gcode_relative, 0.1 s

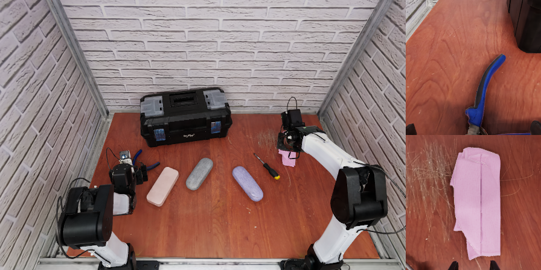R 446 -303 129, 49 -27 -83, -27 -95 15, 25. L 375 364 56, 85 22 -48, 22 -97 -6, 92. Camera -117 66 887, 63 -1 -78, 0 -100 1

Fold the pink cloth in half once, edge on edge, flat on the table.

T1 G91 G1 X-0.3 Y0.1 Z0.4 A-0.3 B0.1 C0.0 S25.8
